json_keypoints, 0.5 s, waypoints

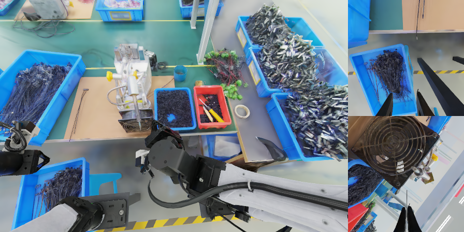R 244 19 149, 87 35 -35, 7 62 78, 1. L 170 399 76, 22 0 -98, -4 -100 -1, 30. Camera 59 -7 565, 45 -8 -89, -9 -100 4
{"right": {"points": [139.7, -22.4, 191.5, 243.1, 12.8, 140.8, 244.6, 26.1, 157.5]}, "left": {"points": [143.7, 398.9, 193.1, 169.3, 373.9, 75.8, 171.2, 424.2, 76.3]}}

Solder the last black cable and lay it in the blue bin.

{"right": {"points": [139.8, -22.4, 191.6, 243.3, 13.3, 141.5, 244.7, 25.7, 157.2]}, "left": {"points": [347.3, 359.4, 180.4, 381.3, 338.9, 64.3, 382.7, 389.4, 66.8]}}
